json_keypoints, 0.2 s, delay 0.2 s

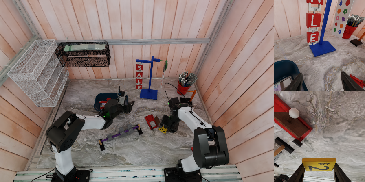R 246 -232 76, 1 30 -95, -44 -85 -28, 49. L 426 -15 140, 76 -60 -26, -57 -80 18, 66. Camera -114 -51 893, 64 -2 -77, -3 -100 0
{"right": {"points": [244.6, -268.1, 190.1, 261.6, -202.1, 85.5, 231.0, -261.0, 66.2]}, "left": {"points": [334.6, 56.5, 171.2, 401.3, -49.3, 147.3, 450.1, 19.4, 132.3]}}

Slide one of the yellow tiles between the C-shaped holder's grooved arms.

{"right": {"points": [238.9, -251.1, 194.7, 258.0, -175.4, 98.2, 245.6, -232.1, 72.2]}, "left": {"points": [301.2, 118.5, 204.1, 343.4, -1.7, 197.7, 407.4, 53.0, 178.0]}}
